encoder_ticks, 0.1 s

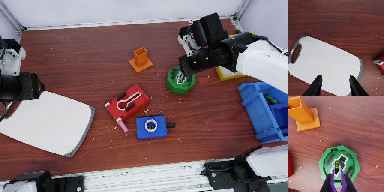R joints 20 87 64 -37 2 4, 358 -174 128, 48 15 -87, 28 -96 -1, 18. L joints 1 65 64 -61 2 1, 273 307 197, 47 -1 -88, 0 -100 1, 47. Camera 10 11 617, 44 -5 -90, -9 -100 0
2274,3040,2778,1627,2069,2090,18,2062,2787,2779,1354,2065,2056,47

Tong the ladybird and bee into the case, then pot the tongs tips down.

2274,3040,2776,1633,2092,2124,13,2062,2787,2779,1354,2065,2056,48
